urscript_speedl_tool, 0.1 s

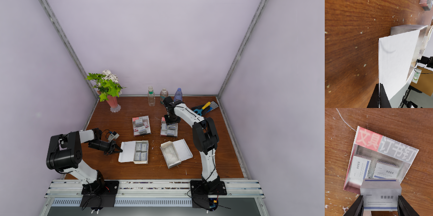R 64 794 517, -4 98 19, 97 -1 25, 47. L -278 841 326, 77 64 -1, 64 -77 1, 1. Camera 889, 0 77 64, 100 0 0

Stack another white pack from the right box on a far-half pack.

speedl(in_tool([-0.022, -0.119, -0.003, 0.07, 0.05, -0.56]), a=5) # right
rq_move(177) # right
speedl(in_tool([0.000, 0.000, 0.000, 0.00, 0.00, 0.00]), a=5) # left
rq_move(255) # left
